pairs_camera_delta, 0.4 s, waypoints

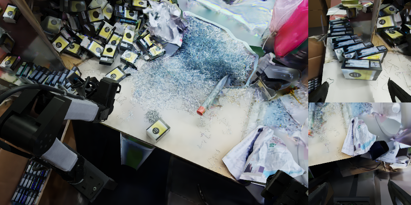R 295 195 460, 25 3 97, 82 53 -23, 92. L -297 -53 843, -71 -40 58, 65 -70 30, 91. Camera 800, 0 -41 -91

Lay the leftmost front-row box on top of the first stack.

R: position x=+0 y=+0 z=+0 rotation rx=+0.1 ry=+0.0 rz=+0.0 | L: position x=-21 y=-15 z=+28 rotation rx=-2.5 ry=+0.5 rz=+1.2 grip=+1
